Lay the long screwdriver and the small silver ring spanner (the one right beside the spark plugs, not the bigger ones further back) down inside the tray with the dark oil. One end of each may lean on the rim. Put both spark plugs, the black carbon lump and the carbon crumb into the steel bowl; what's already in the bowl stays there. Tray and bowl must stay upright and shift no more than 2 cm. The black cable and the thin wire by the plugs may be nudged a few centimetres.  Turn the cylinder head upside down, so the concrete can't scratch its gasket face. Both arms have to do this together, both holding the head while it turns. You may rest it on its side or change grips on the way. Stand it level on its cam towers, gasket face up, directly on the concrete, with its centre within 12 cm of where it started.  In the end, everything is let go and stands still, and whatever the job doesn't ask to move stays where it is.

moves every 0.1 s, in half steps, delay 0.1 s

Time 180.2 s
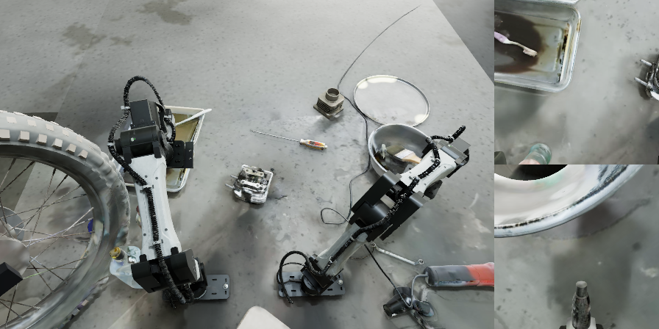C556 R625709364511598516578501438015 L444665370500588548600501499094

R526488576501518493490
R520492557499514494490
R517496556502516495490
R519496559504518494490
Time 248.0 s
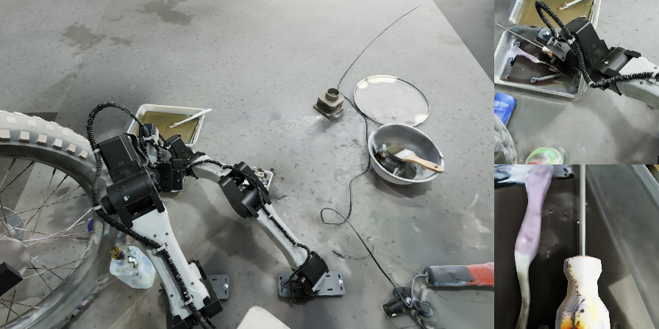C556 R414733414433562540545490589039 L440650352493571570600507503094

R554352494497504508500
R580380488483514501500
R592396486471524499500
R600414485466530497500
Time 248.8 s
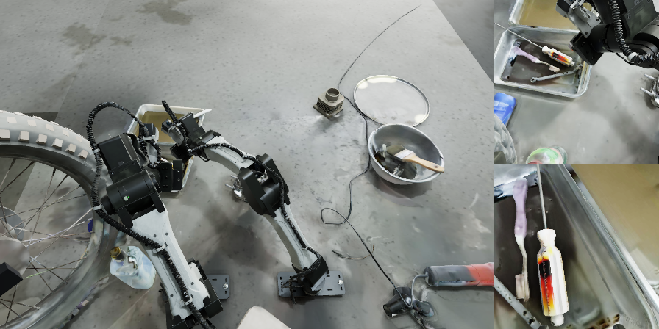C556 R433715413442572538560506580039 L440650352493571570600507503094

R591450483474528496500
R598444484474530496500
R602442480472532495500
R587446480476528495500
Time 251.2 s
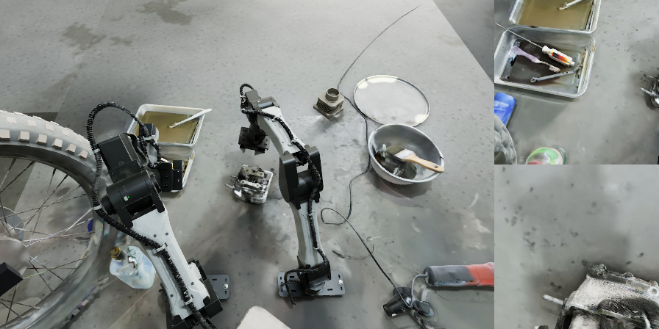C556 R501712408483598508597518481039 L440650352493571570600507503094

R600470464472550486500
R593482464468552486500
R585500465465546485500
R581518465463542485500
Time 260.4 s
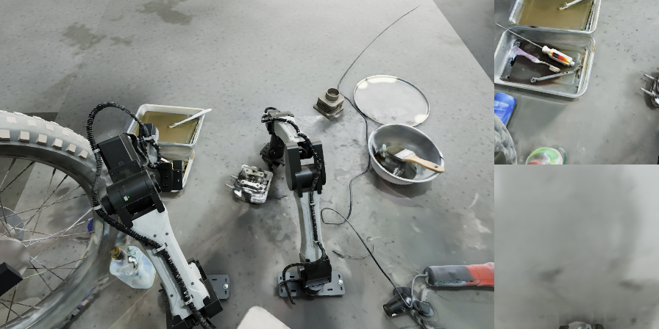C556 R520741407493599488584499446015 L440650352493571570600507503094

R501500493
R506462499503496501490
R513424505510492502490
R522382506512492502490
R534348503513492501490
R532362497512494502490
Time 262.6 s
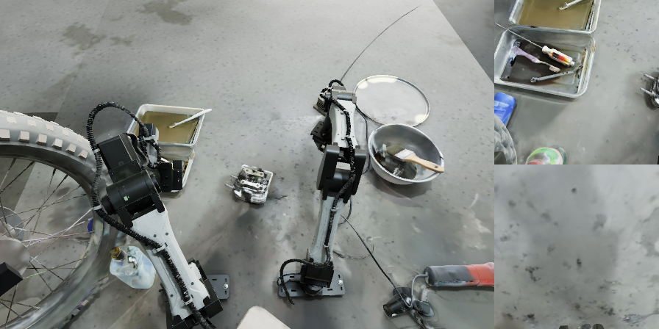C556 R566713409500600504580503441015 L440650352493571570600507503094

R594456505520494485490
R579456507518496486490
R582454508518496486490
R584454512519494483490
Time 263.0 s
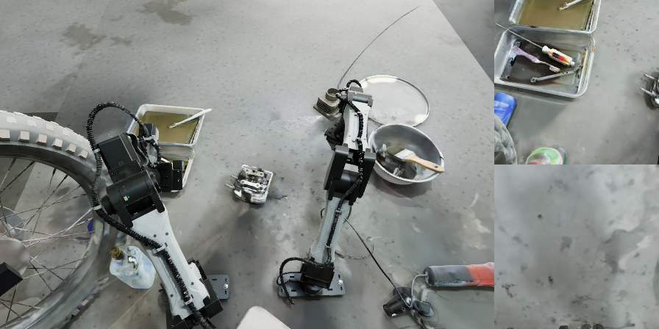C556 R578711409502600508579503439015 L440650352493571570600507503094

R594456510519494483490
R580468505513496486490
R583474506514496487490
R584480507515494489490
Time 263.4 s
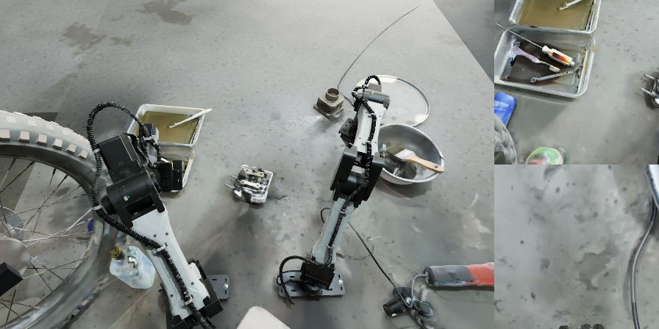C556 R589707409506599514579504439015 L440650352493571570600507503094

R589480510518494490490
R599480503517496488490
R600480500515494485490
R596482500512494482490
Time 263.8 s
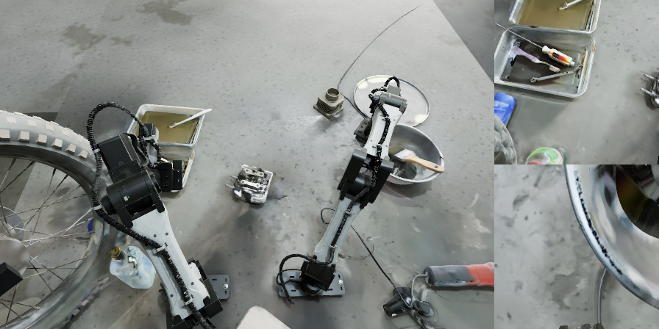C556 R602707407509598517578503437015 L440650352493571570600507503094

R574482505510492483490
R577484502509492481490
R584486497508492479490
R600488490508494477490
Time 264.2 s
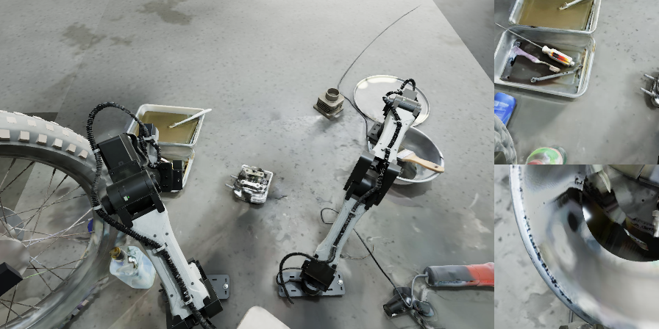C556 R612707406513597519578502438015 L440650352493571570600507503094

R590486492508496477490
R589498490506496478490
R586508491504494479490
R591520489503494477490
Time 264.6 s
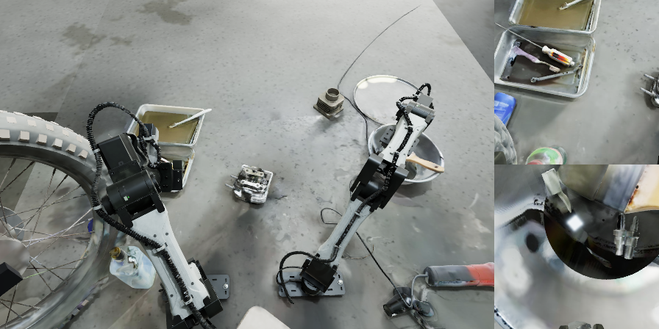C556 R624709403518596520578499437015 L440650352493571570600507503094

R579516490502496480490
R560534498501496487490
R540554507499494492490
R529572512497492497490
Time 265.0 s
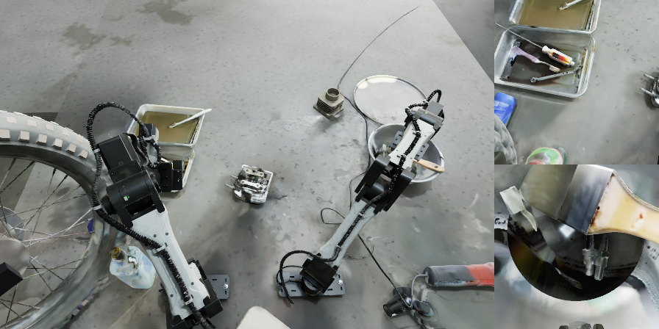C556 R633714401522596520577495437015 L440650352493571570600507503094

R523576508498494496490
R519564505502496495490
R519548505506496493490
R524526509509496490490
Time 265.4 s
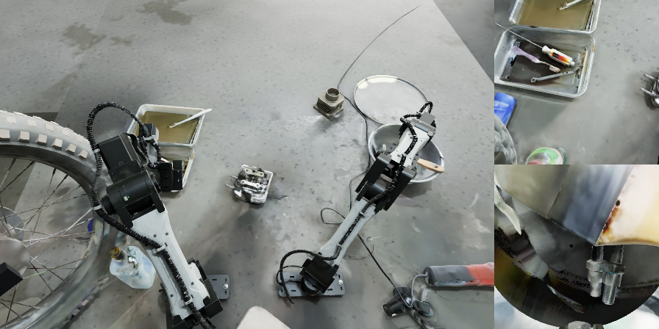C556 R633728401518597515578495438015 L440650352493571570600507503094

R524512511510496489490
R521510508509496490490
R519508505507496491490
R519502505507496491490
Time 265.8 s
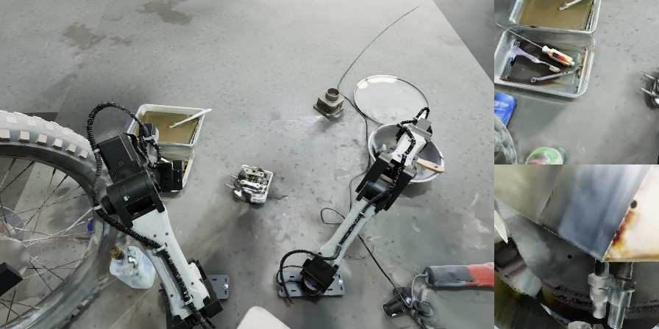C556 R634734402519597516578495438015 L440650352493571570600507503094

R519502505505496491490
R517498504505496491490
R516496502504496494490
R513498501504496494490
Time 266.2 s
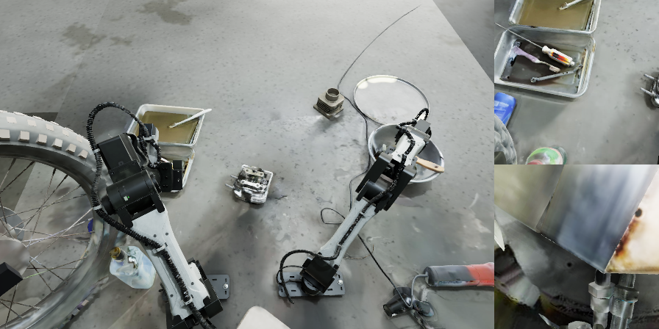C556 R634735402520596518578495438015 L440650352493571570600507503094

R513496501504496494514
R513496499504496494512
R513496499502496495510
R513494499502496495500
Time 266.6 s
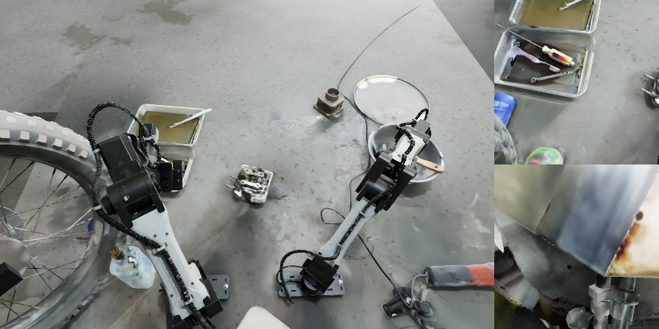C556 R634735402520596518578495438026 L440650352493571570600507503094

R513492499502498495500
R513492499502498495500
R510490498503500497500
R506486498501504497500
R507486497
R507486497
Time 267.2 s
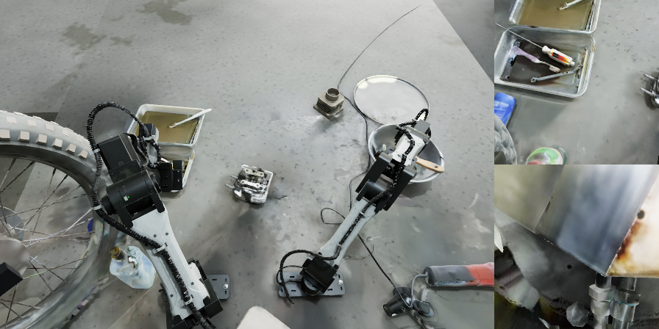C556 R634736402520596518578495438026 L440650352493571570600507503094

R507486497
R508486499
R508484499
R508484499
R508484499
R508486499
R508484499
R508486499
R508486499
R508486499
R508486499
R501464493499500498500 L499500503503500501500
R492442486496500502500 L498500505
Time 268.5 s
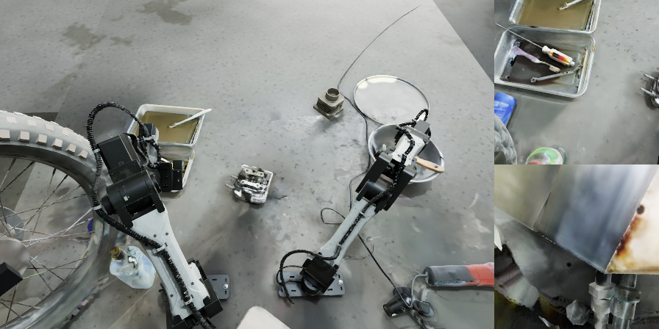C556 R634736402519597517578495437026 L440650352493571570600507503094

R490414491 L498502510504500500500
R486396497499496498500 L496504515506500499500
R480392500500496496500 L495506518508498499500
R479426496 L496500515509498501500
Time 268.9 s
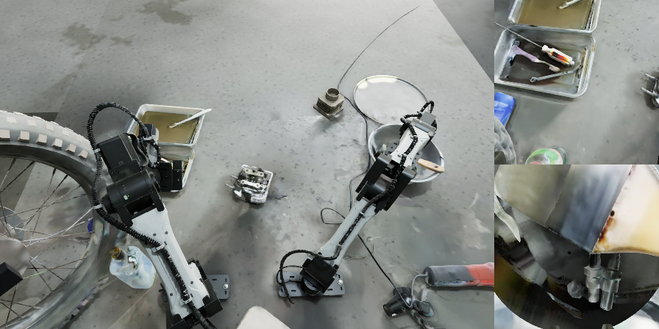C556 R634725402520596518578495437026 L440652353493572569600507503094

R465428500497492499500 L498500520512498497500
R453420512500486496500 L497502529513498494500
R445406524501482493500 L498508536513498490500
R452420521501484493500 L499502533511498491500
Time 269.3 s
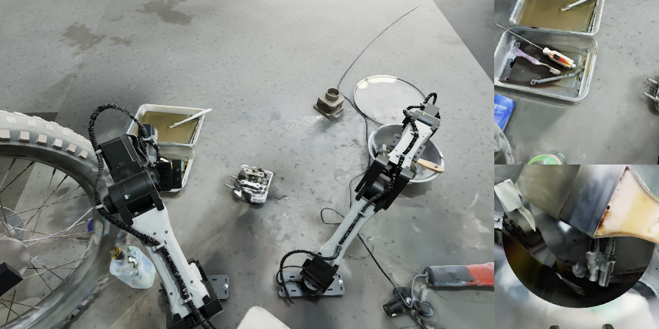C556 R630716403520597517580495440026 L439654355493570571600505505094

R444426522501478493500 L501506539512498488500
R433450520498474494500 L503512547513498484500
R417452525496468495500 L504524555513498479500
R433450520498474494500 L504514544511498484500
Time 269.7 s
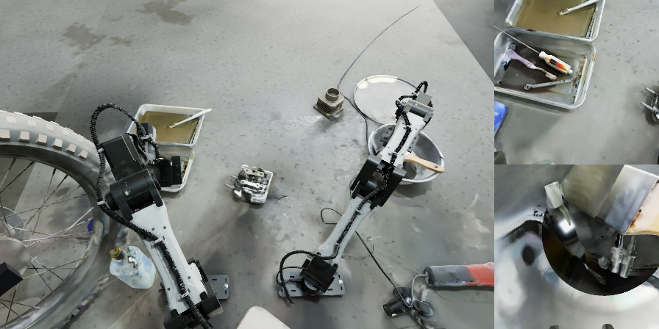C556 R622711408519596519585494447026 L438658360495569572600499507094

R428448520499472494500 L505514548513498484500
R427446518499470492500 L505516552514496481500
R416446523501466491500 L506526559511496476500
R430448515501472493500 L505516548511496480500
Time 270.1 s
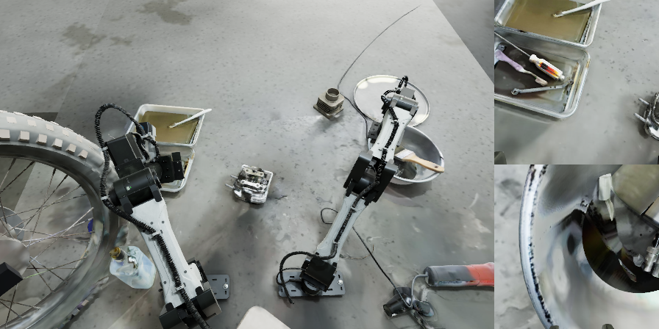C556 R612710413517597518590492458026 L438662365499568573599491510094

R423452514499470494540 L506516550511496480460
R424456511499468494540 L511520550513496479460
R411460510495464493540 L512528554513496475460
R428460505498470494529 L510520544511498480477
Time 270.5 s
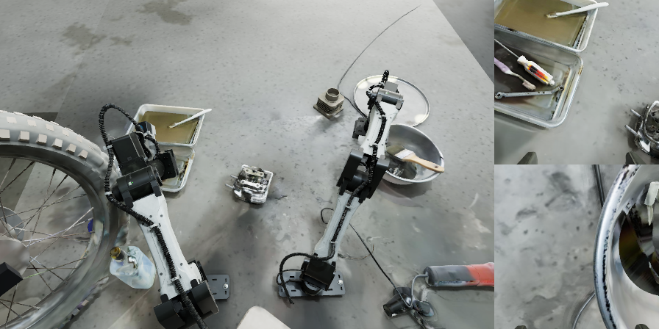C556 R602709416515597518595491469069 L439666370502566575598483512050

R423458507499468494520 L510518544510496478487
R422458501498466494506 L515520546512496477500
R411456501497464493500 L517532549510496474500
R430456500499470494500 L515524539508498479500
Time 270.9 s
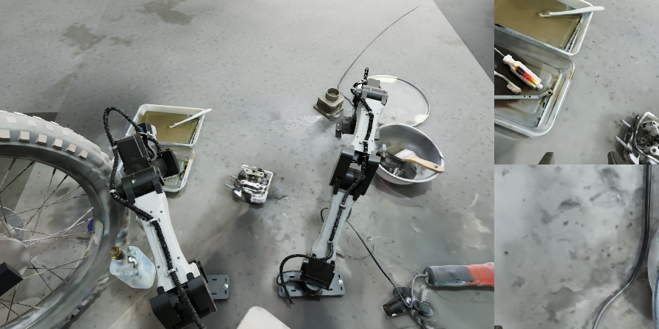C556 R589709419513598517598490484093 L440672375507564576595472515033

R424460496499468494500 L515520539510496478500
R424462491498468494500 L517520540511496476500
R415462491498464494500 L522532541512496473500
R405460493498460494500 L523538543511496469500
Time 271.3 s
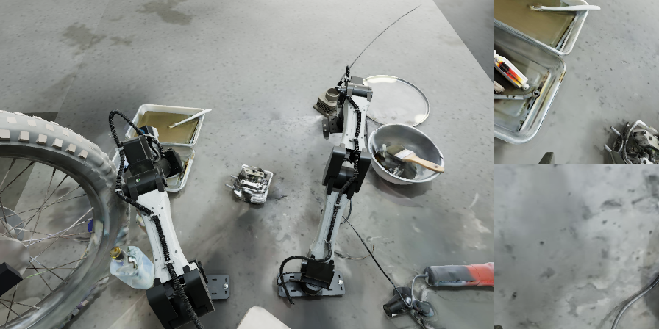C556 R578708420511598516599489498093 L442678379511562577591462518033

R397462488496458495500 L524536542511496469500
R404462485495460493500 L526530541512496471500
R408464479495460493500 L529530538511496469500
R410464473495458493500 L530532535511496469500
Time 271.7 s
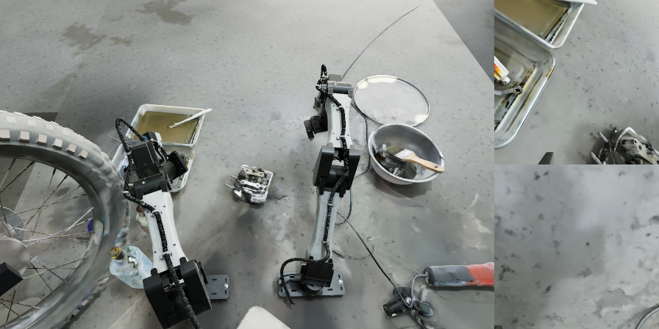C556 R562708421509599514598488517093 L445686383516560578584450521033

R415464469496460495500 L527532532509496470500
R414464467498458494500 L530534529509496470500
R413464465498458494500 L533532525508496468500
R419466468498460494500 L534530523509498470500
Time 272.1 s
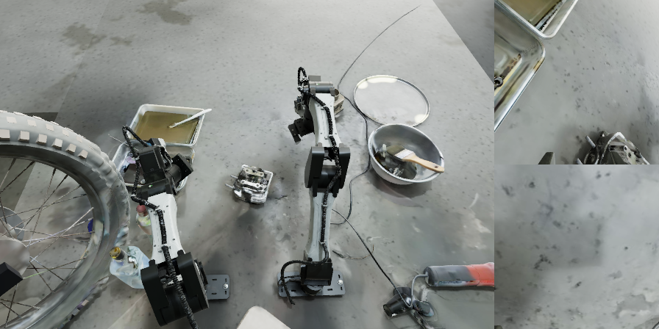C556 R550708419508599511594488533093 L448693385521557579576440523033

R416466467498460494500 L535532520508498468500
R417470459495458493500 L536532517508498468500
R425470456495460493500 L534530514507498471500
R424468450495458493500 L537530510506498469500
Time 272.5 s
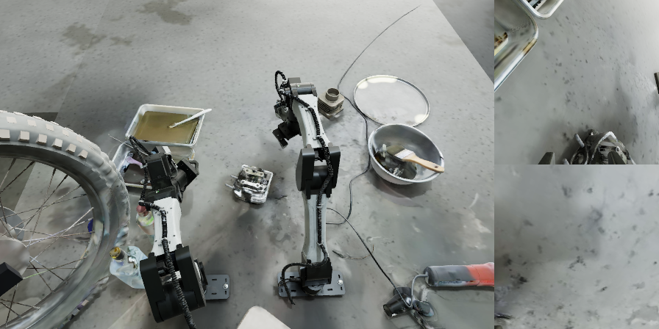C556 R535708416508599510584488553093 L453702386527554579565429526033

R425468447495458493500 L538530508506498469500
R432468449496462495500 L537528506505500472500
R431468445494460496500 L539530500504500470500
R430472439493458494500 L540528498504500470500
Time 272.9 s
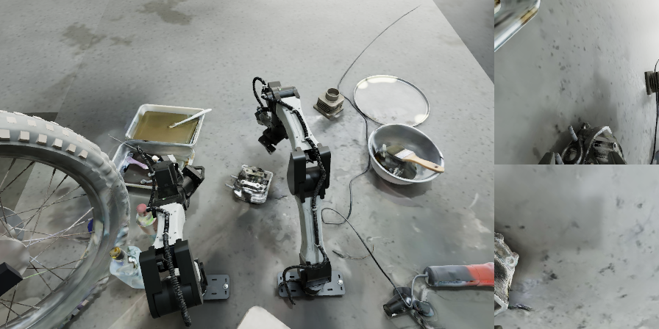C556 R522708411508599508573489567093 L457709386532551579554421529033

R439472439493460494500 L540526496505500472500
R437472434493458494500 L540526492504500470500
R436472432493458494500 L539524490504500470500
R446472436493462494500 L537520490506500473500
